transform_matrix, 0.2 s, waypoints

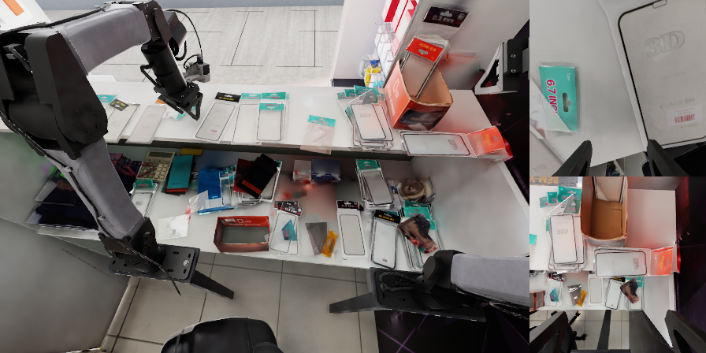R 273 -354 226, 49 -2 -87, 0 -100 2, 92. L 378 290 47, 8 -1 -100, -42 -91 -3, 53. Camera -83 -8 474, 52 11 -84, 12 -99 -6
right matrix: 0.871 0.004 0.491 0.273 0.014 -1.000 -0.016 -0.354 0.491 0.021 -0.871 0.226; gripper: 0.092
left matrix: 0.902 -0.424 0.080 0.378 -0.425 -0.905 -0.009 0.290 0.076 -0.025 -0.997 0.047; gripper: 0.053

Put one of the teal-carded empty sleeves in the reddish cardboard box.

left matrix: 0.876 -0.480 0.041 0.406 -0.480 -0.877 -0.021 0.314 0.046 -0.001 -0.999 0.041; gripper: 0.054
